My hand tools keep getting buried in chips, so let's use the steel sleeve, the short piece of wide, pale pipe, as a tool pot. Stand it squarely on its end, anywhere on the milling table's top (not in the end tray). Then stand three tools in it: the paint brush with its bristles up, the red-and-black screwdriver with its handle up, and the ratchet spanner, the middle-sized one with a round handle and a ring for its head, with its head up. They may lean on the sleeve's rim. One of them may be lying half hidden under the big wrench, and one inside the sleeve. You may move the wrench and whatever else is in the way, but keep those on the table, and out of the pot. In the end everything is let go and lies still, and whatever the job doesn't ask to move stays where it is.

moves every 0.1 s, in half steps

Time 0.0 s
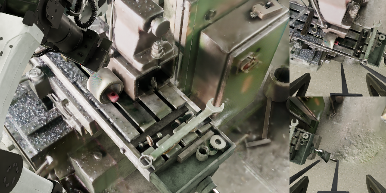C554 R588645314521589541586503448094 L469644383523589540587500450094

R480514516501490508500
R457526533500478516500
R428544558501462528494
R404554579504448536494
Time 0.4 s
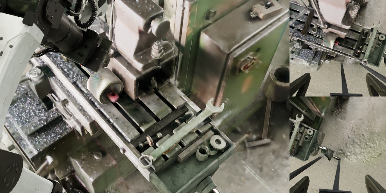C554 R583648317514590541589507454092 L469644383523589540587500450094

R391562589505442542493
R386560593509440541500
R384556595512440539495
R384554595514440537500
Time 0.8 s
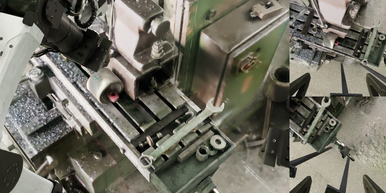C554 R565661331481591537595526484084 L469644383523589540587500450094

R384552595516440532494
R384552593515442530495
R383554591517442526494
R383552590517444524500
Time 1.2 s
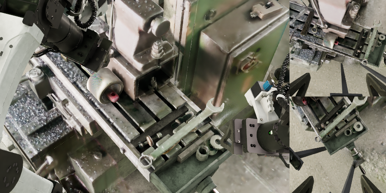C554 R550671343462587532592537509077 L469644383523589540587500450094

R383554590518446520495
R383554588520448516500
R385550587523448509495
R385546589527450505500
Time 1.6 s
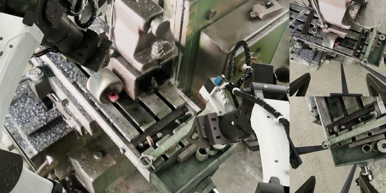C554 R530685356449584521583541538071 L469644383523589540587500450094

R388540595532452500495
R388538597536456498500
R388538599540460494494
R393542603541466489495
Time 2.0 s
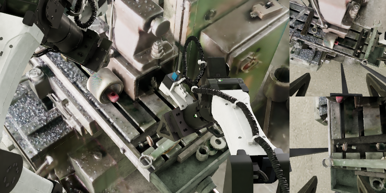C554 R512694368447582519572533561064 L469644383523589540587500450094

R395542608545474485493
R400542612548480483495
R400536618556490480491
R401532624562498479493
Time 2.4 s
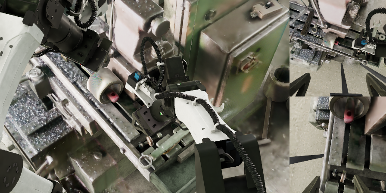C554 R495704381452583529566513574054 L469644383523589540587500450094

R409520625566510481491
R417510626568520482494
R440496613561524487495
R459488597553524492500
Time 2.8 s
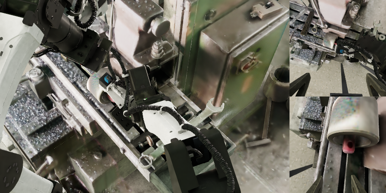C554 R481710393461577551567486573046 L469644383523589540587500450094

R480482573538520498500
R492476555526516501500
R496476539517510504500
R495482529513506505500
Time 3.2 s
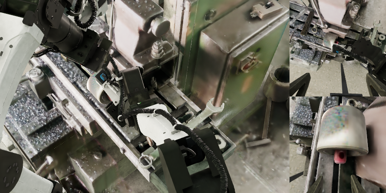C554 R480710398465572560570477567046 L469644383523589540587500450094

R493486525511506505500
R493488523508504503500
R494490519506504503500
R493494513
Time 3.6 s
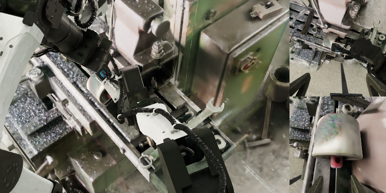C554 R480708400466569563572476565046 L469644383523589540587500450094

R494496505
R496498502
hold
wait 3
R493514507
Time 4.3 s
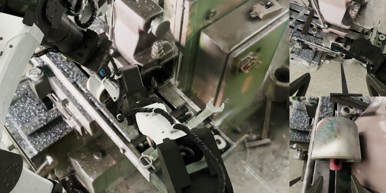C554 R479708401466568564573476564046 L469644383523589540587500450094

R490524515500500502500
R488532519
R492530515
R493520513
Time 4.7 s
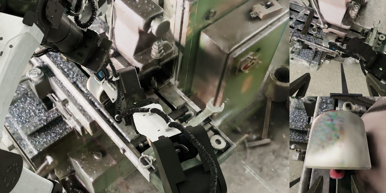C554 R478713404466569564573477565046 L469644383523589540587500450094

R495510511
R495506511
R497510508
R497514508
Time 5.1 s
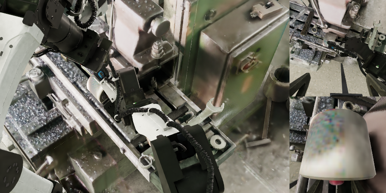C554 R477715405465568564573476564046 L469644383523589540587500450094

R499516508
R499510506
R500504504
hold
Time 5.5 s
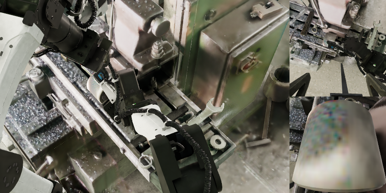C554 R477717406466569564573476564046 L469644383523589540587500450094

R500496502
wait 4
R500498502502500502460
R500498502502500502460
R502500500500500502475
